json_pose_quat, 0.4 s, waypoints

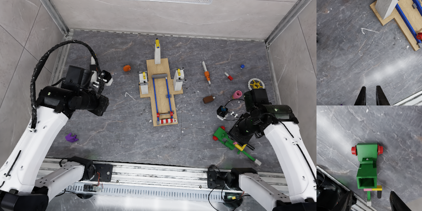R 185 -294 122, 0 0 -100, 79 -62 0, 56. L 255 234 178, 30 -21 -93, -42 -91 7, 15. Camera 23 20 829, 34 1 -94, 6 -100 1
{"right": {"position": [0.185, -0.294, 0.122], "rotation": [0.000, -0.899, -0.437, -0.001], "gripper": 0.056}, "left": {"position": [0.255, 0.234, 0.178], "rotation": [0.072, 0.961, -0.204, 0.173], "gripper": 0.015}}

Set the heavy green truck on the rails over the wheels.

{"right": {"position": [0.183, -0.294, 0.121], "rotation": [0.000, -0.898, -0.441, 0.007], "gripper": 0.057}, "left": {"position": [0.250, 0.283, 0.198], "rotation": [0.160, 0.957, -0.106, 0.218], "gripper": 0.014}}
